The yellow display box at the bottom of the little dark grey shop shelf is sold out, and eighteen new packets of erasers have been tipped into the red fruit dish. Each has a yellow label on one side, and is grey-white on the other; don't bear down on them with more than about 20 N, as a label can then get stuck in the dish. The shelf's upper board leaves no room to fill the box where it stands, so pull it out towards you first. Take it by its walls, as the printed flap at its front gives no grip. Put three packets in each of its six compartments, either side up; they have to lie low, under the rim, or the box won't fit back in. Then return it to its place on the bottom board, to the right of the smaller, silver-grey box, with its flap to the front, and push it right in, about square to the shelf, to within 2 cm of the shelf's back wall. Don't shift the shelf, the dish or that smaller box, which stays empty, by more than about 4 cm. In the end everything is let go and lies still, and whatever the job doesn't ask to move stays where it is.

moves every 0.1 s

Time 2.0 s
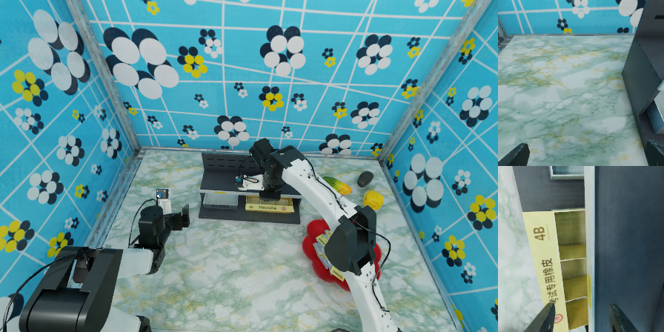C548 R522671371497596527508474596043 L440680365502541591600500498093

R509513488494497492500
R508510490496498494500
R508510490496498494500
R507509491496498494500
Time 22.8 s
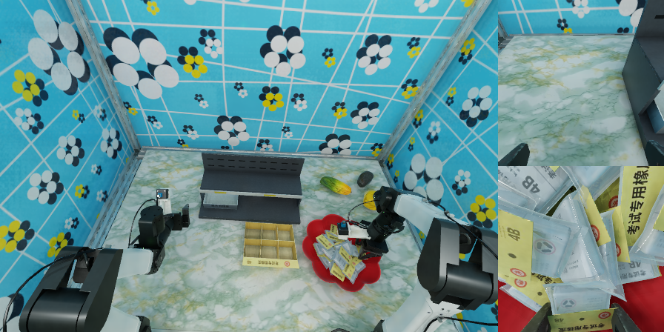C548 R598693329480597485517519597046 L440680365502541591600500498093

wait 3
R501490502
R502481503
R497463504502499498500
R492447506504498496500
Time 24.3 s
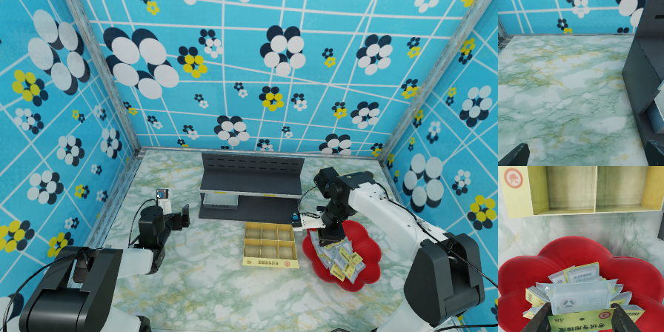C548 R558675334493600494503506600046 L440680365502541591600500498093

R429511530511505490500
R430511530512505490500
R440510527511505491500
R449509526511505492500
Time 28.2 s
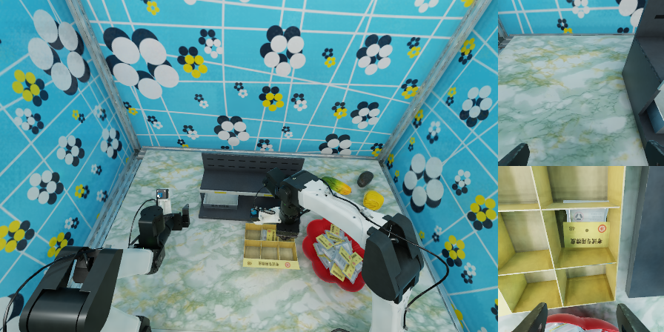C548 R539679341501600502514497599056 L440680365502541591600500498093

R562478483493515523500
R561483483493515525511
R559485482493514526511
R557488482494513526507
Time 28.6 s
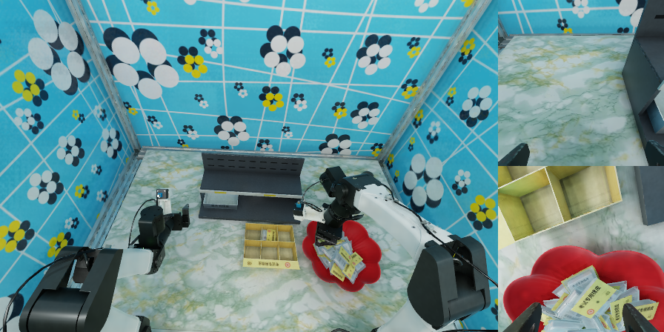C548 R564675335481598497535510593066 L440680365502541591600500498093

R556491481494512526500
R551493479493510525500
R546493479494508524500
R533495481495505521500
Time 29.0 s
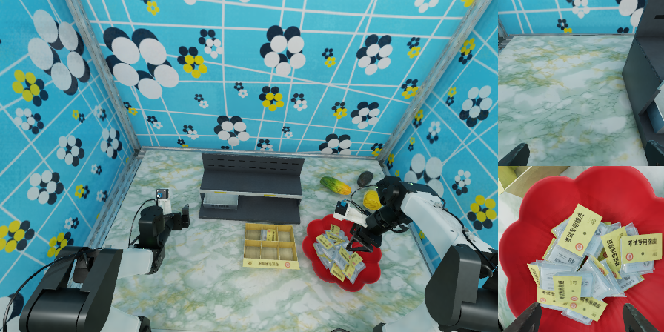C548 R586674330462592499549522585066 L440680365502541591600500498093

R523498483495504519500
R507504486495501515500
R496507489495500512500
R491504492497499509500
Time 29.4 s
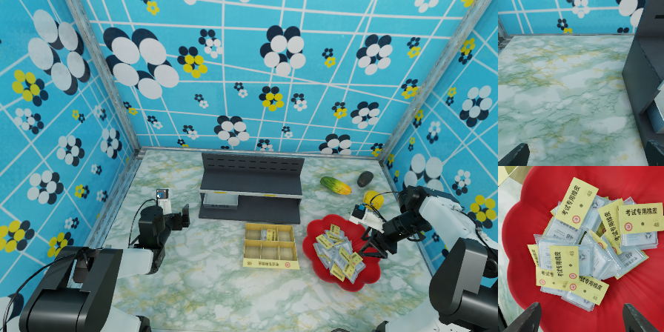C548 R592676326453588498549528582066 L440680365502541591600500498093

R491500495497500508500
R492498497498500506500
R492498497498501506500
R493498497497501506500
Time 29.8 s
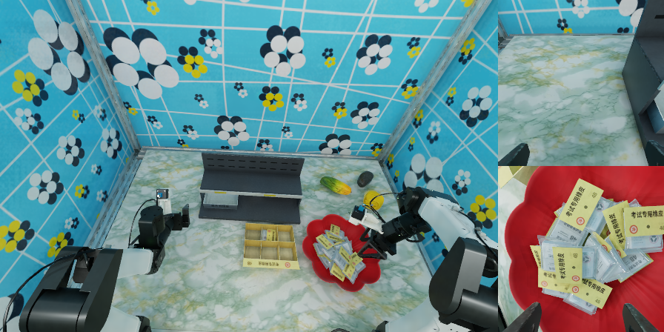C548 R592676326451587497547529583066 L440680365502541591600500498093

R493498497497501505500
R494499497497501504500
R496498498498501503500
R498498498
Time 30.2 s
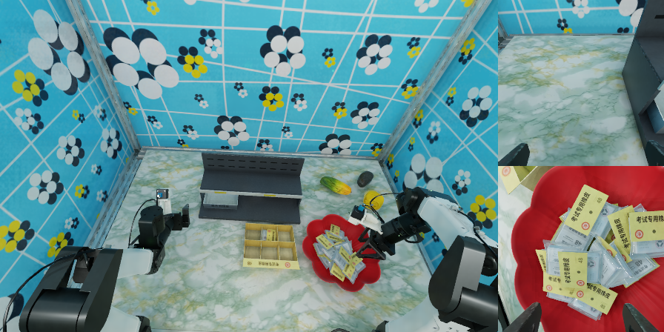C548 R590676326448585496547532582066 L440680365502541591600500498093

hold
hold
hold
hold
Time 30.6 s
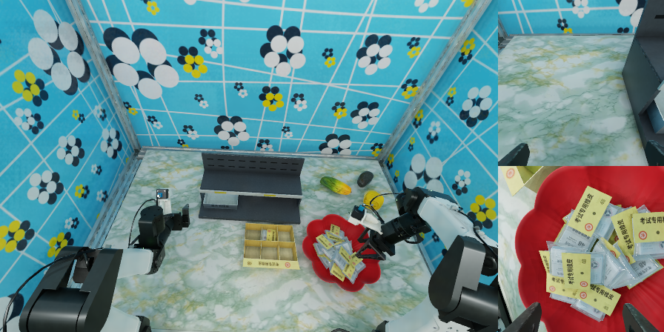C548 R590676325447585496547533582066 L440680365502541591600500498093

hold
R497507502
R493514502501500499500
R489521502
R486524503502500498500
R486523506504500498500
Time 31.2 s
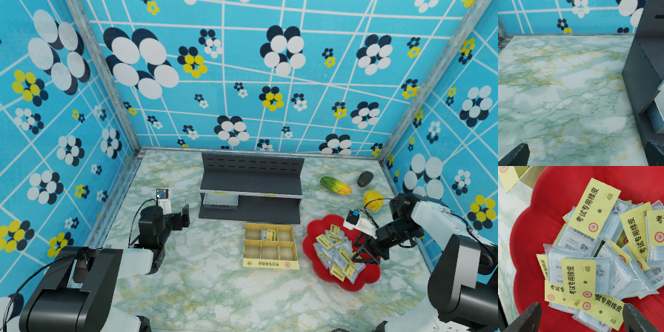C548 R587681323447585494546535581066 L440680365502541591600500498093

R488521508504501498500
R490518509505501498500
R491515509505501498500
R494510508504501499500
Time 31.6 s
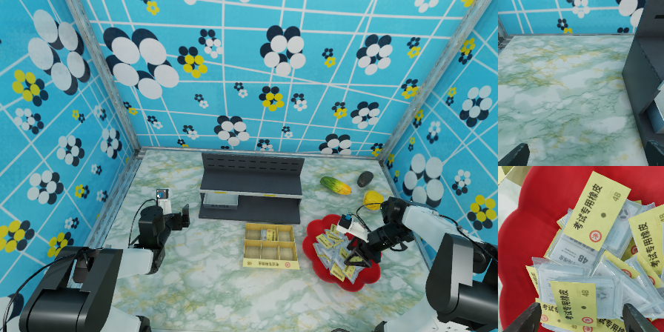C548 R584686323448585494547535581066 L440680365502541591600500498093

R497506507504501499500
R498504506504500498500
R499504505504500498500
R499504505504500498495
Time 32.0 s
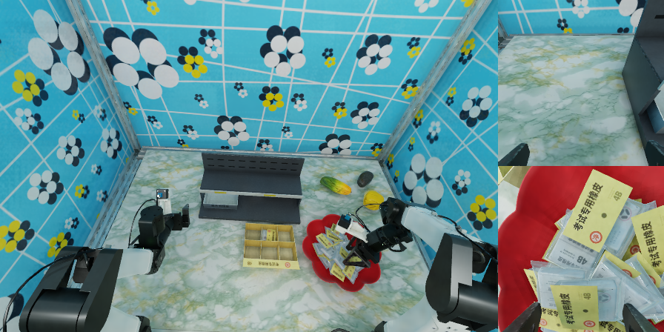C548 R583687324447585495547534581065 L440680365502541591600500498093

R499504505504500498495
R499504505503500498494
R499503504503499498494
R499502503503499499494
